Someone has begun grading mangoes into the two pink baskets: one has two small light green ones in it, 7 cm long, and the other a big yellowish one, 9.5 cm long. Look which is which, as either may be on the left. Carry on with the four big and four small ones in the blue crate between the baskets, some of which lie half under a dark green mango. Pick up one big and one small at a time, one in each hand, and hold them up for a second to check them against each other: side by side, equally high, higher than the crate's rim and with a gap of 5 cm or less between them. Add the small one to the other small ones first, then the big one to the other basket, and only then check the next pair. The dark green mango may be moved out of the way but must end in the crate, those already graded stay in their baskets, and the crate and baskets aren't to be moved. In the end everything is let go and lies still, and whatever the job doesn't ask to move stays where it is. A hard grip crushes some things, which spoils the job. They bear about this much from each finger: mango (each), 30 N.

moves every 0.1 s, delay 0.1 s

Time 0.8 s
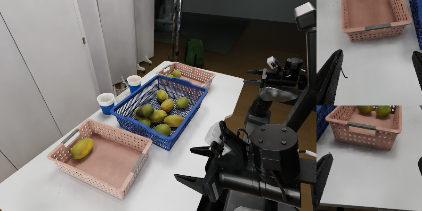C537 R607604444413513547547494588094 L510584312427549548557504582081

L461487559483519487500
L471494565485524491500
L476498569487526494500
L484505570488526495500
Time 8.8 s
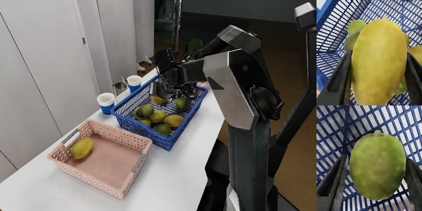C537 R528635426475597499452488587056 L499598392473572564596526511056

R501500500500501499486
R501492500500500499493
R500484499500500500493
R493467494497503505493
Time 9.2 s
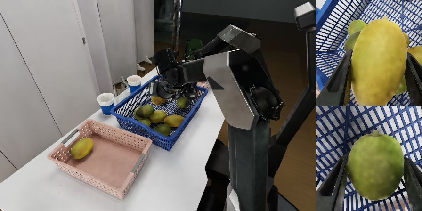C537 R530635426478598499452490587056 L499598392473572564596526511056

R486451490495505509490
R474440481492509516490
R465438474488513522490
R464443470487513524490
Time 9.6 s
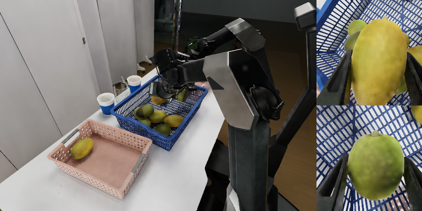C537 R524619422466594494464493593056 L499598392473572564596526511056

R465447471487513524490
R472458476489510519490
R479467482492507515490
R487479489495505509490
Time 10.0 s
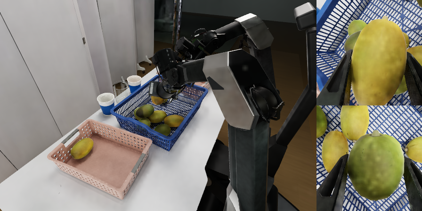C537 R512603412442580487481502598056 L499598392473572564596526511056

R491484492497503507490
R495489496499501504490
R497491498500500503490
R498493499
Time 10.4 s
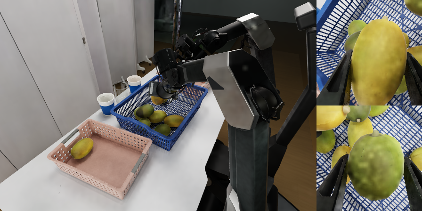C537 R509600409437577487485504599056 L499598392473572564596526511056

R498493499
R498493499
R498493499
R499495499
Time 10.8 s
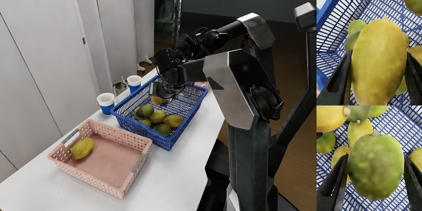C537 R509599409436576487485504599056 L499598392473572564596526511056

R499496499
R500497500
hold
hold
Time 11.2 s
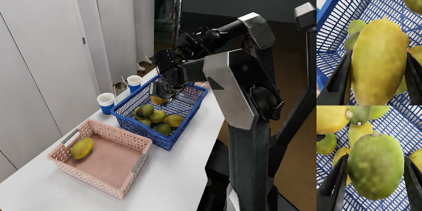C537 R509598409436575487485504599056 L499598392473572564596526511056

hold
hold
hold
hold
hold
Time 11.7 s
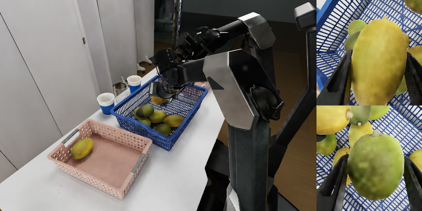C537 R509598409435575487485504599056 L499598392473572564596526511056

hold
hold
hold
hold
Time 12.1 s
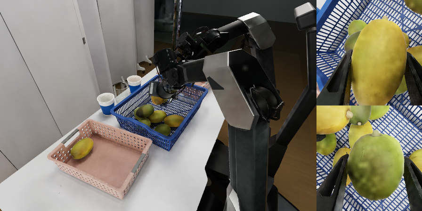C537 R509598409436575487485504599056 L499598392473572564596526511056

hold
hold
hold
R503500508500500499490 L497500497
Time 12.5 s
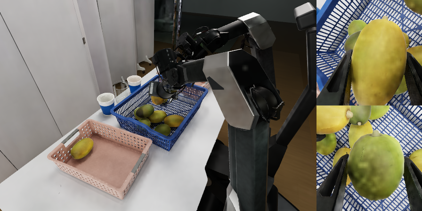C537 R509598409436575487485504599056 L499598392473572564596526511056

R506500517501500498490 L493500494500499499490
R513499537502500495490 L486500488500496499490
R519499552503500492490 L481500483499495498490
R522499566504502491490 L474500476498494497490
